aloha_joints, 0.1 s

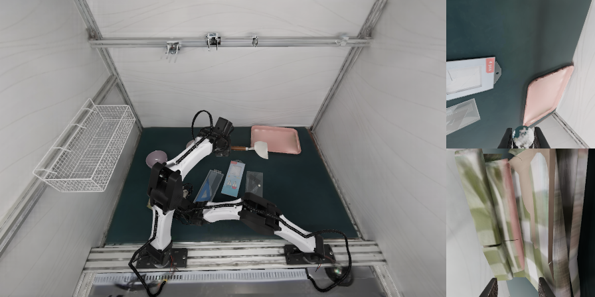R joints 75 143 103 10 12 97, 216 326 46, 43 76 -49, -25 -42 -87, 35. L joints -31 116 107 -44 0 -112, 450 24 173, 49 -31 -81, 84 -8 54, 18. Camera -136 63 877, 64 -2 -77, -2 -100 0
[-0.546, 2.032, 1.861, -0.775, 0.001, -1.958, 0.20, 1.309, 2.497, 1.802, 0.177, 0.206, 1.693, 0.37]

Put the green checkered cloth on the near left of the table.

[-0.552, 2.017, 1.870, -0.790, -0.004, -1.961, 0.07, 1.299, 2.258, 1.376, 0.582, 0.206, 1.647, 0.38]
